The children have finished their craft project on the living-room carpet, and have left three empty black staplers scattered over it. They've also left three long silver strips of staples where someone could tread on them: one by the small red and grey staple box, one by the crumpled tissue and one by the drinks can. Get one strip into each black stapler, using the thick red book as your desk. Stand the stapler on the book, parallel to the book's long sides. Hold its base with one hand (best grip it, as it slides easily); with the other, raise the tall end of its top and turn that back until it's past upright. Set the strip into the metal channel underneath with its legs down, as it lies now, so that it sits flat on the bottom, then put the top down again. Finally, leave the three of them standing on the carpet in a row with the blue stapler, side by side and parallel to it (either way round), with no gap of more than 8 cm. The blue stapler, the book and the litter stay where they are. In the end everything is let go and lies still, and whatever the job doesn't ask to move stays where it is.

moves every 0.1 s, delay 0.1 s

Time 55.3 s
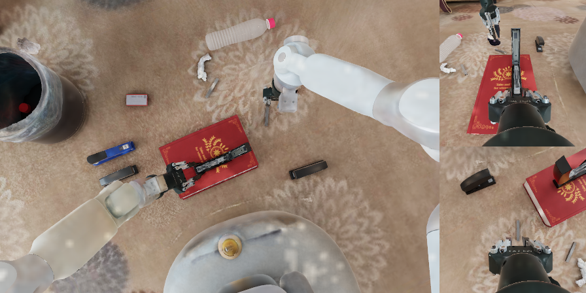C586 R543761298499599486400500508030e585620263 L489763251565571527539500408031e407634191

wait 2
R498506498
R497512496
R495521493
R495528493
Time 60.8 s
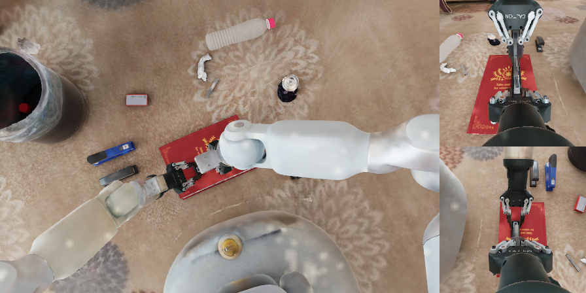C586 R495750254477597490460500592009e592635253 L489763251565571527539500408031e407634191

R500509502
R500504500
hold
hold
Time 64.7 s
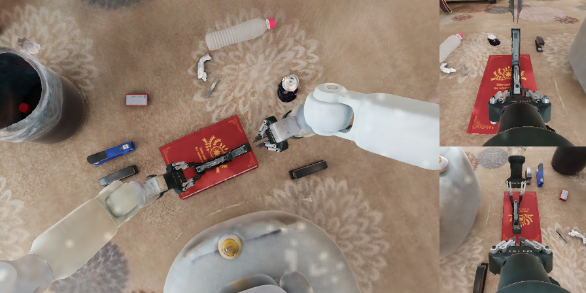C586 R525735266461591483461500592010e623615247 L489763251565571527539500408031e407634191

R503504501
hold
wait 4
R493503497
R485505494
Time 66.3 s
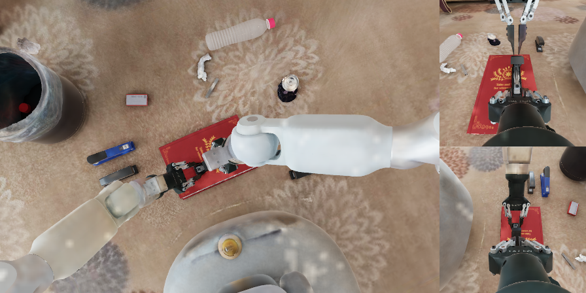C586 R493741253471595488460500592010e597629255 L489763251565571527539500408031e407634191

R487526494501500496500
R492518497501500498500
R498512502
R498508499
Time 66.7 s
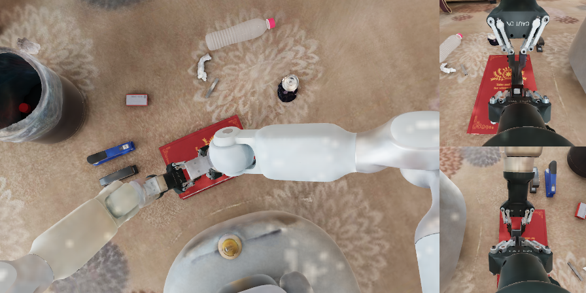C586 R488750250476596490460500592010e587635255 L489763251565571527539500408031e407634191

R499504501e493496504
R501504500e494496504
R503504500
R503503500
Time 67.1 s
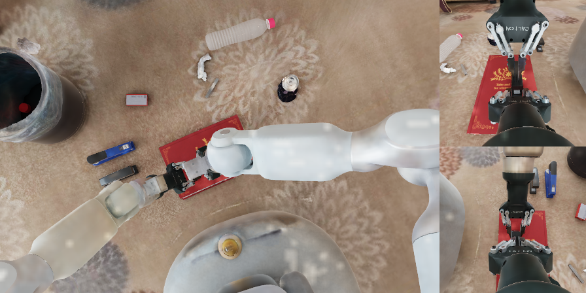C586 R486751250475596490460499592010e585634256 L489763251565571527539500408031e407634191

R503503500
R503503500
R503503500
R503503500
R504496500
R505489500
R507473502 L500493499
R508461504e505457522 L499485499
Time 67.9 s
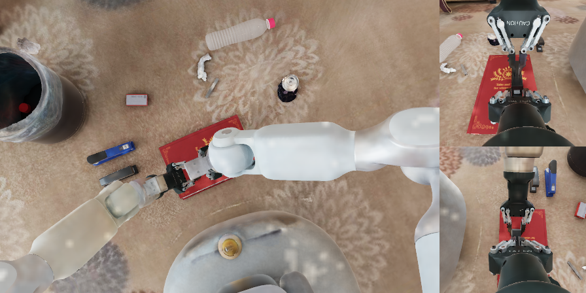C586 R488748250476597490461500592010e587632257 L488763251565571527539499408031e406633191

R522470513e514457518 L490476497
R536484518 L481472495
R553502520 L461483486500501501490
R558509521 L449493480
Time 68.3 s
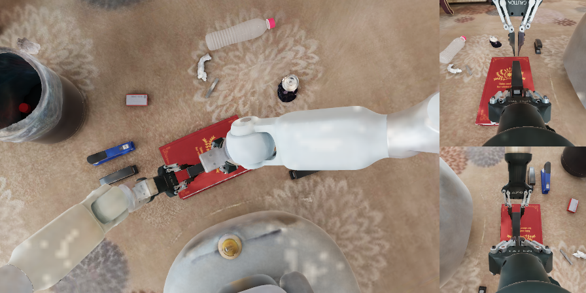C586 R499739256475596490460499592010e595618261 L482755248565571527538500408031e400627186

R566514515499501499506 L438500477e481489467
R567513508499502499506 L434500478499500502490e483491465
R568512498500503499513 L433500480
R567513490500503499510 L434499481500499502490
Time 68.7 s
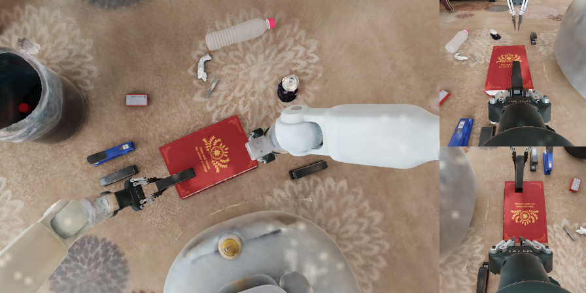C586 R526744261476597491462499592016e612612255 L457754238565572525537499407031e392622175

R566513485499502500514 L432501478
R566512487499502500510 L432501477
R568512488499503499514 L440507480500499502490e499506482
R566513487500503499510 L447514483e503513486
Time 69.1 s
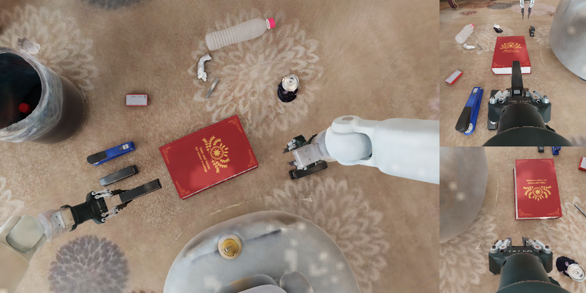C586 R553749257475596491465500594032e628607245 L431754229564573525537499407031e390620168

R562512489500503499513e529494470 L467525491
R558511490499503499508e525495472 L479536497500499502490
R546509494500503500509 L493538499
R538508496500502500506 L494536500
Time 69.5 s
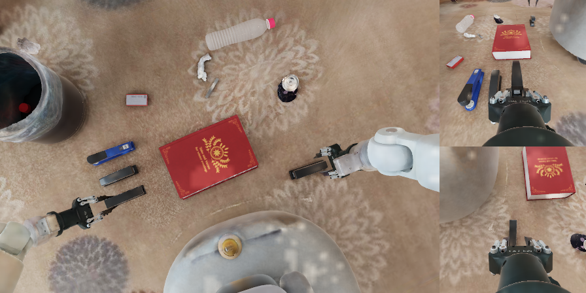C586 R577753252475597492468500595046e639604234 L421765225563574525537500407031e394629168

R526505497500501500505 L494526501e521531503
R519504499 L494518501e516523498
R508501500 L494509504
R504501500 L498506502
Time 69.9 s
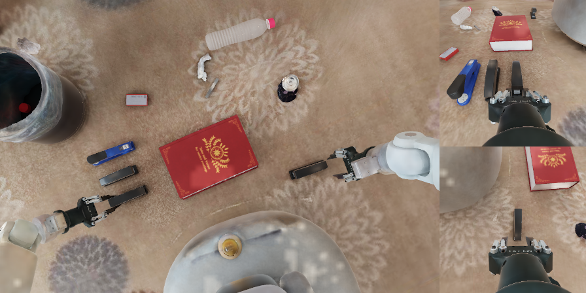C586 R586755250475596492469500595052e642603231 L420775225562574524537500407031e402640170

L498502501
hold
hold
hold
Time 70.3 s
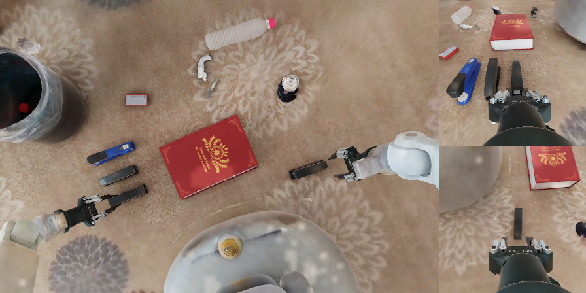C586 R587755250475597492469500595052e641603231 L419776225562574525537500407031e403642170

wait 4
R495504500 L500500500500500500515
R489508499 L500500500500500500515
R481516498 L499494500500500500513
R476522498 L497487499500500500505
R479526498 L494473498
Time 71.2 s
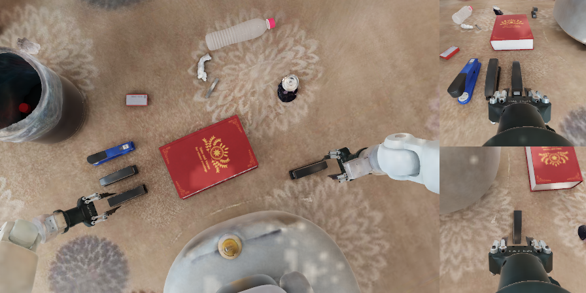C586 R581760250475597492469500595052e638607234 L419774225562574525538500407044e401640169

R486527498 L494463496
R493528498 L496461498e478471472
R493527499 L499466498e485478473
R495521500 L502475501
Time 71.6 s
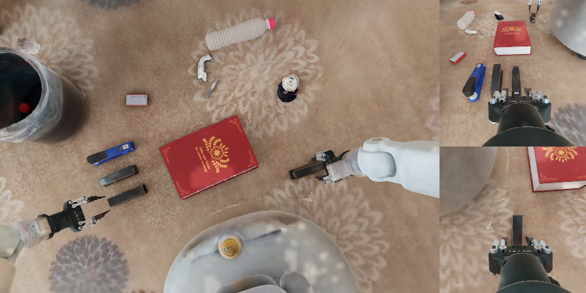C586 R575771249475596492469500595052e631616238 L414761224561575525538500407045e393629162

R497514501e494514498 L501483500
R499507501500501500460e499508496 L502492500
R499502500500500500460 L501497501
R499500500500500500460
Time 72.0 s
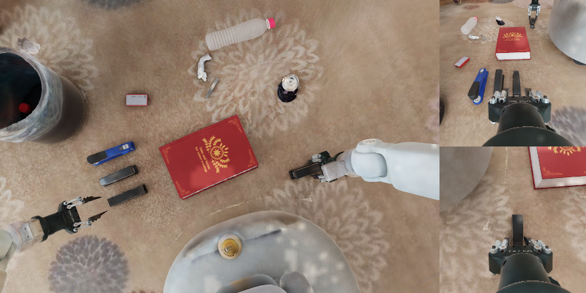C586 R575776248475597492469500595036e629621239 L414755224562574525538500407045e390624158

R498499501500500500471
R498499501500500500471
R499499500500500500471
R499499500
R499499501
R499500501
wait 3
R500492500 L506499502
R500484500 L513497504
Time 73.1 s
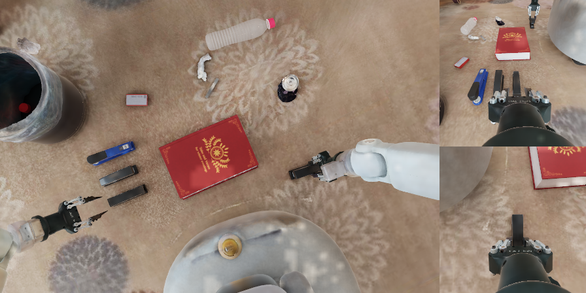C586 R574776249475597492469500595030e630620238 L415755224562574525538500407045e390624158

R499466500 L528494510
R498453499 L539492513500500498500
R484452499 L555488518501501497500
R471456499 L561487521e502504496
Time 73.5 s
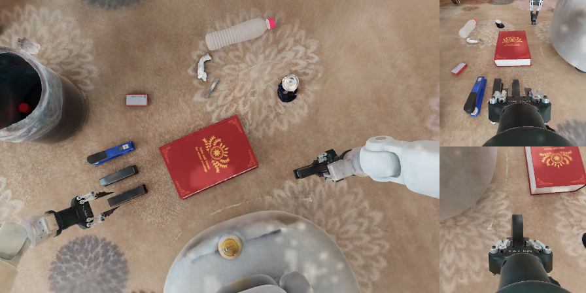C586 R575762249476597492469500595030e635612236 L426753228562574525538499408045e390623157

R447472501500498502490 L567485523501500497500e503508497
R434487503500497501490e480520515 L568484524502500496500
R424495501499497501490e470530520 L562487520502501497500
R425498502500498501490 L555488518
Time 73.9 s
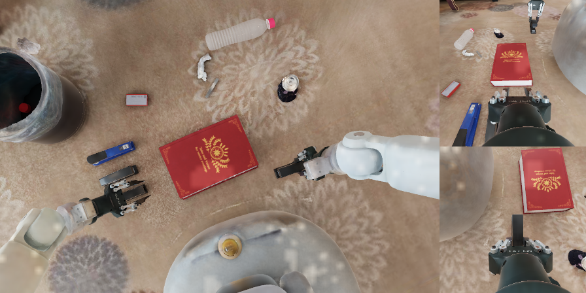C586 R554752251476597492467500594030e631613240 L451748237564573526538500408045e391625158

R426499503500498501490 L543489516
R428499504500498501490 L537490514501500498500
R429499506500498500490 L524494510e505509501
R430499506500498500490 L516496506e504508499
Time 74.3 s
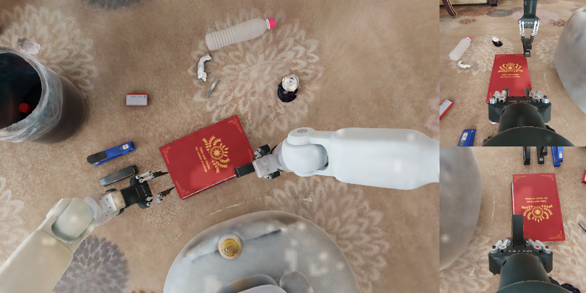C586 R524752251476597491464500593030e614624249 L468745242565571527538500408045e392628161

R438502507 L507498502
R448506506501498500490 L503499501
R467517504
R479524504
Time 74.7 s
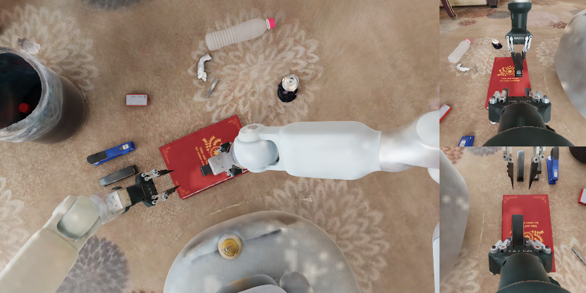C586 R499753253476596490461500592030e595631254 L471744243565571527538500407045e393630161

R495525503
R500519502
R502512502
R501508501
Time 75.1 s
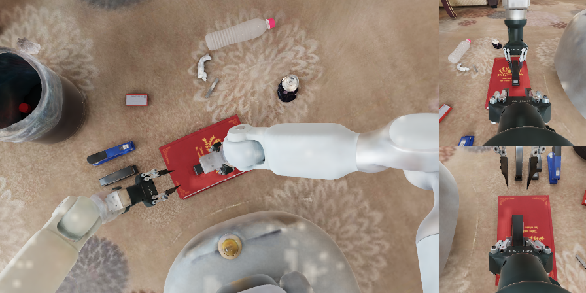C586 R496761254476597490462500592030e588636254 L471744243565571527538500408045e393630161

R501504500
R501502500
hold
hold
